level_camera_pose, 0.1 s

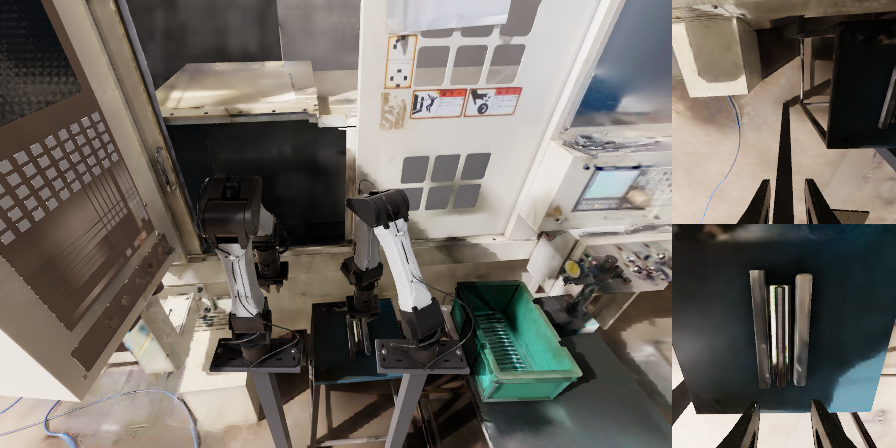R 81 903 638, 0 100 8, 100 0 7, 37. L -192 763 644, -1 100 4, 100 0 5, 26. Camera 890, 0 62 78, 100 0 0
R520726409500600508600500507037 L452691411499600504600500505026

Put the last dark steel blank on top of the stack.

done
